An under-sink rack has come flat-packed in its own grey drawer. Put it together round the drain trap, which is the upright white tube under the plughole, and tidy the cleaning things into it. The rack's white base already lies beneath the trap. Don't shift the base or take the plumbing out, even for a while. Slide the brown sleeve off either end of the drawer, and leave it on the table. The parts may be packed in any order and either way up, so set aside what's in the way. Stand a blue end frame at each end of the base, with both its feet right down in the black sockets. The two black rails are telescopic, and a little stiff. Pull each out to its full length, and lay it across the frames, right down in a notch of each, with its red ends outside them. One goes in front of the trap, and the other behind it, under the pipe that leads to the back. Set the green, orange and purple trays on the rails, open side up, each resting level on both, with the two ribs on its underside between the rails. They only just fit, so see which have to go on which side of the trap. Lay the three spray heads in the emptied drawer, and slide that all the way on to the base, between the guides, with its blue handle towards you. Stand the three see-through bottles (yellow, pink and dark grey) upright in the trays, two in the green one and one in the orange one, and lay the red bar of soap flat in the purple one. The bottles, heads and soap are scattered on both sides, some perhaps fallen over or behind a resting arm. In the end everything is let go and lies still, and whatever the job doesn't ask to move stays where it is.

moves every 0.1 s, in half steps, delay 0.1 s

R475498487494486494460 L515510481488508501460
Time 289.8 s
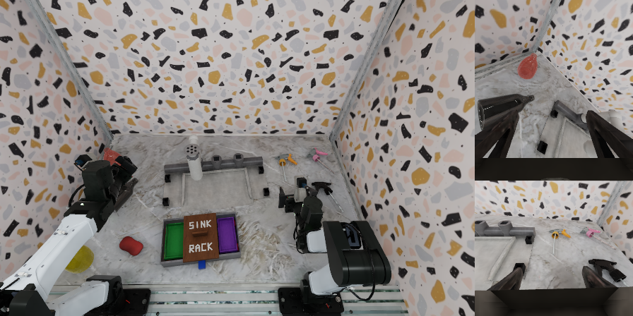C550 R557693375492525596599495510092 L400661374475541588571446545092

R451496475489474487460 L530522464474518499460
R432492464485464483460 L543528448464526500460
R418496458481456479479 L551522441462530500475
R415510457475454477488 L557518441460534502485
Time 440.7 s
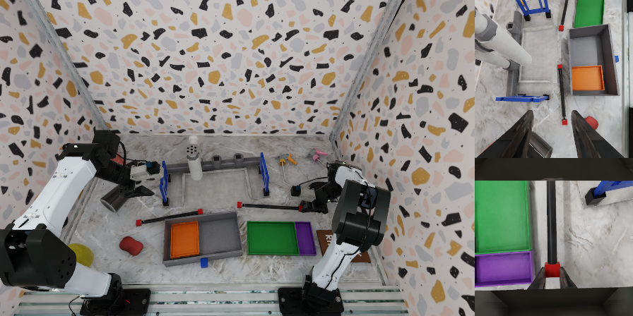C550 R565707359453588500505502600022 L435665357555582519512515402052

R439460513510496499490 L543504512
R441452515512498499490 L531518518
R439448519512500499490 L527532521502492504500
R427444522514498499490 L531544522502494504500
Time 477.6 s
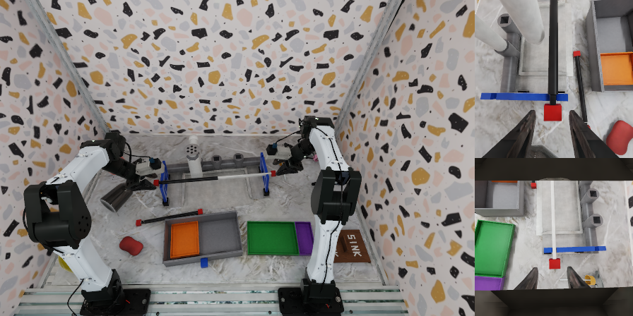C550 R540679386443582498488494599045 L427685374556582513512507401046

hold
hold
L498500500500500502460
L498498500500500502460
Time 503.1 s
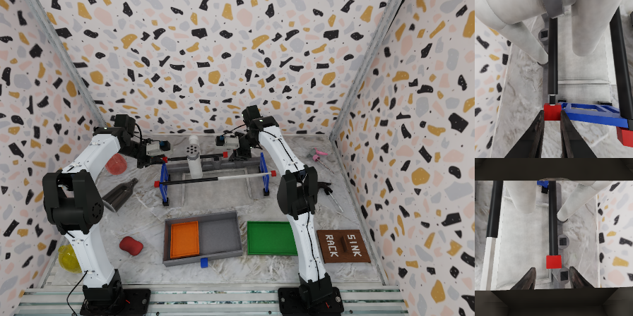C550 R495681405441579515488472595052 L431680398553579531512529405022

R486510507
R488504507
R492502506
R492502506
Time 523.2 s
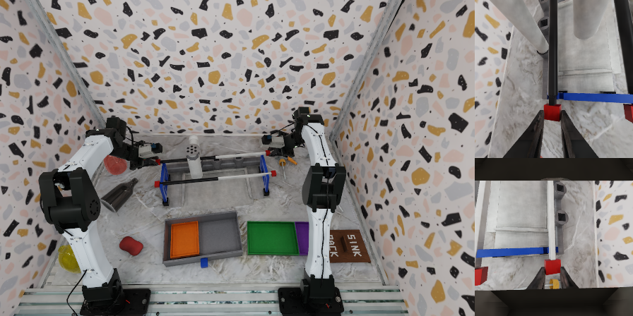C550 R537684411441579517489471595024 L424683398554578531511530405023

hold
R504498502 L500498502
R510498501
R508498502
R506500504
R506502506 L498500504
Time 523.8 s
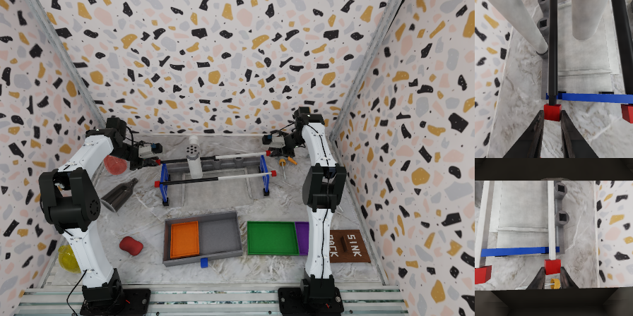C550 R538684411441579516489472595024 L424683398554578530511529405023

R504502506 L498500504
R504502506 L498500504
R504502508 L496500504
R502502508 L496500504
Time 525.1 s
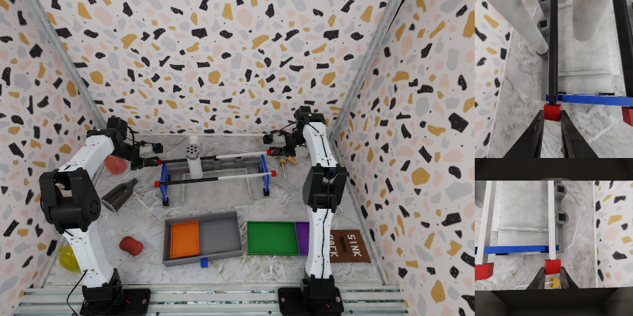C550 R538683411441579517488471595024 L425683398554579531512529405023

R500508502
R500506502
R500506500
R502504500
R502504500
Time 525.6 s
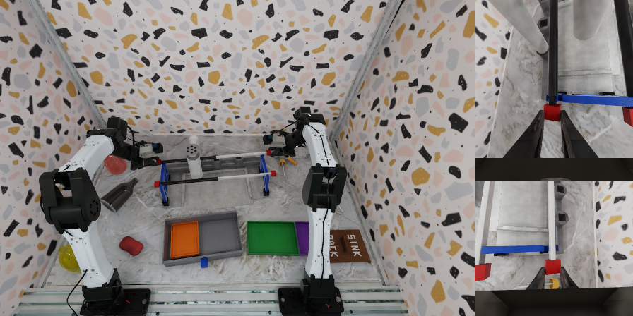C550 R538684411440579517488471595024 L424683398553579531512529405023

R502504500
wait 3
R502502498498500500514 L500500500500500500514
R502502498498500500507 L500500500500500500508
R502502498498500500506 L500498500500500500506
L506496500
R498492498 L506494500
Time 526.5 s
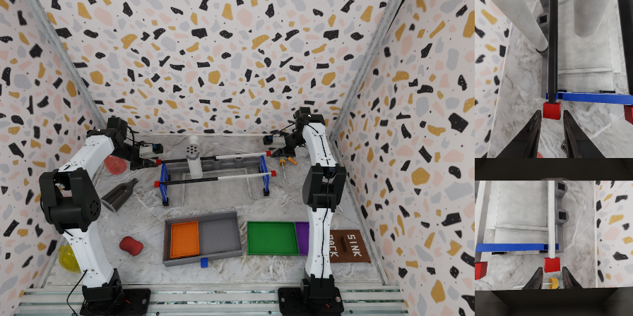C550 R539685412441579517487470595031 L424684398551580531512529405030

R496492496 L506494500
R498496496 L506494500
R498500494 L506494500
R498500496 L506494500
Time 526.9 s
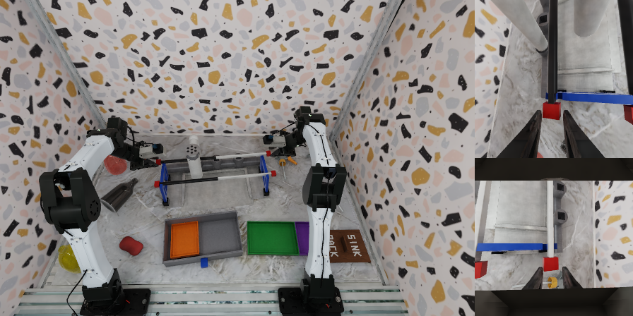C550 R539684412441579517487470594031 L424684398551580531512529405030

R498500496 L506494500
L506496500
L504496500
hold
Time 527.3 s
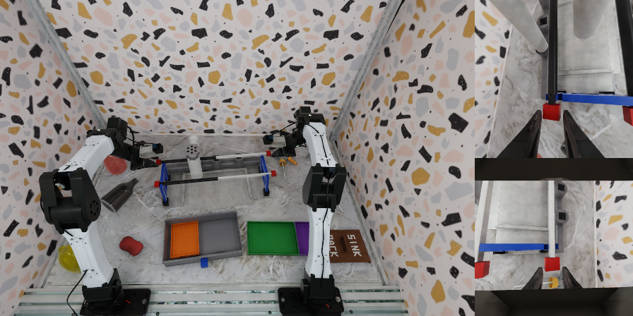C550 R539684411441579517487470595031 L424684398553579531512529405030

hold
hold
hold
R492510498 L500508502
R486520499 L502520502
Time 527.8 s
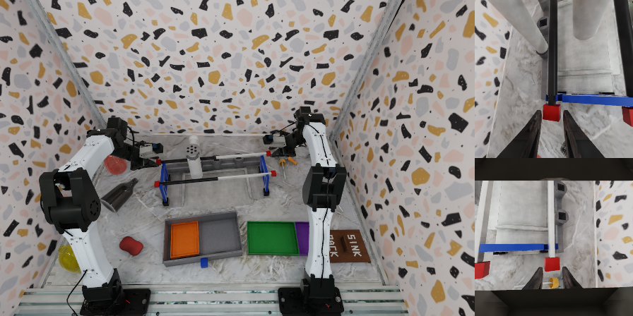C550 R539684411441579517488471595031 L424683398553579531512529405030

R488514501 L502518502
R492490506508500500500 L502512504
R494474506512500499500 L500502508
R496474498510500499500 L500500508
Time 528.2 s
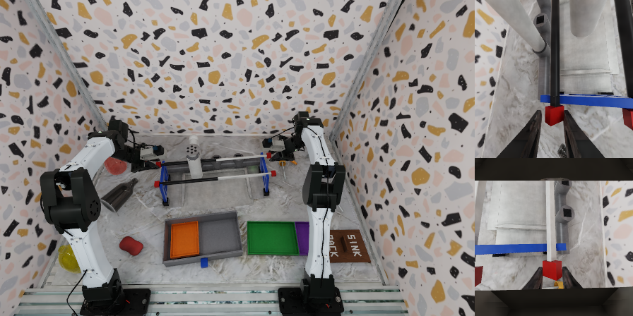C550 R538690411441579514489475596031 L425686397553579529512528405030

R496472492508498500500 L500500508
R496460492512498499500 L500500508
R498456492512498499500 L500498508
R497456490512498499500 L500498508
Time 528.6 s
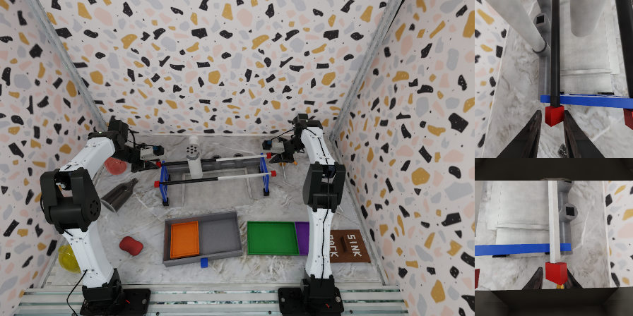C550 R538692410441579513489476596031 L425686397553579530512528405030

R497460490510498499500 L500498504
R497464488510498499500 L500498498
R497466486510498499500 L500498494
R497466486510498497500 L501496490
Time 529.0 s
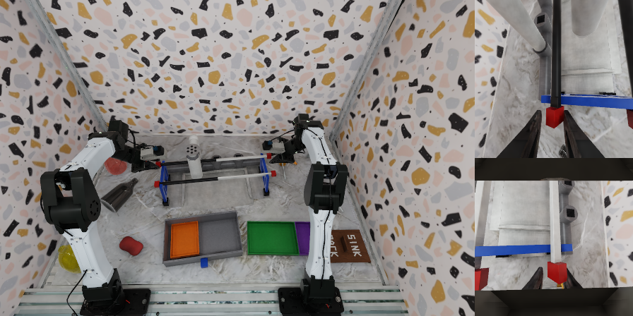C550 R538691408440579514489475596031 L424687398553579531512529405030

R497468486510498497500 L501492486
R497466490510498497500 L501492484
R500466494512498497500 L501492484
R500464500512498497500 L501496482
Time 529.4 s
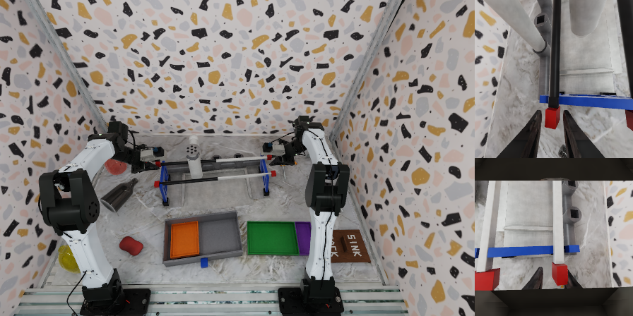C550 R538691406440579513489476596031 L425686397553579532512530405030

R500450500512498497500 L501496482
R498434502512498497500 L501496480
R497420510512498497515 L501494482
R497416518512498497515 L501494480
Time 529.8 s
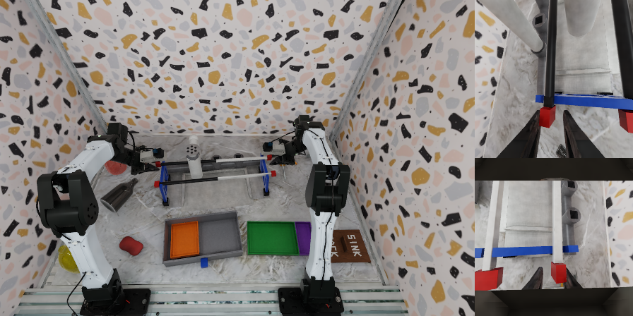C550 R538688406440579514489475596034 L425686395553579532512530405030

R497444510506498498509 L501496484
R498486498 L501498486
R497518488490498499500 L501486490
R498516492492498498500 L499476490
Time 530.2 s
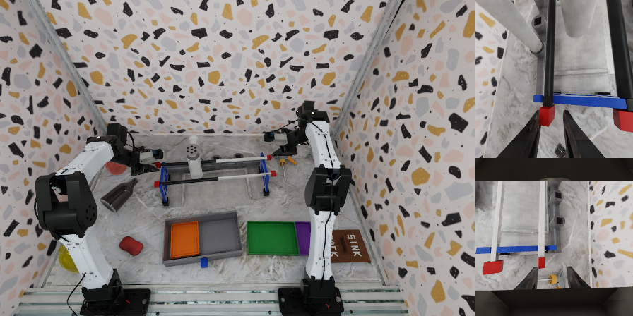C550 R538678409440578519489469594045 L425686394553578532512531406030

R498506496 L499468490
L499466490
L500466494498500500516
L500470496496500500516
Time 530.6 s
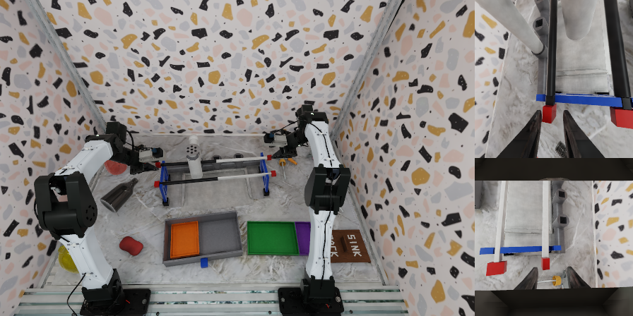C550 R538679408440579517489472595045 L425684394553578532512531406034

L500470500496500500509
L500472500
L500482498494500500500
L500494494492500500500
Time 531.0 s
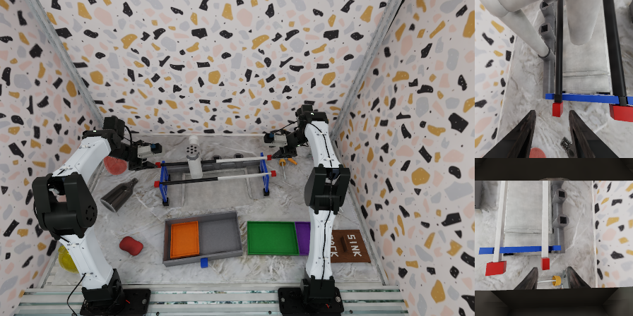C550 R538679408440578517489471595045 L425679396553578534512533406046

L500502492490500501500
L500506492490500501500
L500506494492500500500
L500508494492500500500
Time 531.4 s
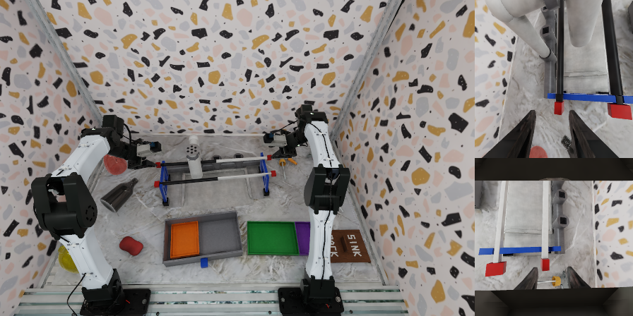C550 R538679408440578517489471595045 L425677396553578534512533406046

L500510494492500500500
L500510496492500500500
L500512498494500500500
L498512498
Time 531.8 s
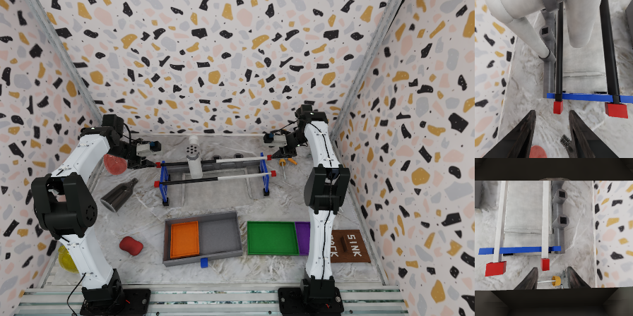C550 R538679408441579517489471595045 L425677395553578533512532406046

L498510498
L498506498
L500502500
hold
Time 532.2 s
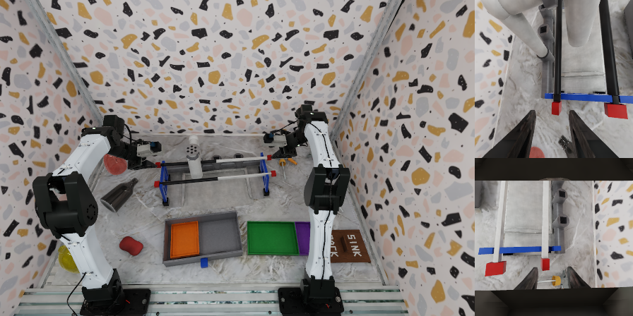C550 R538679408441579517489471595045 L425678395553579531512530405046

R504512496 L494516498
R506522492 L490526499
R509528485 L488534497
R509512487 L488534499
R510482495512502499500 L488524503
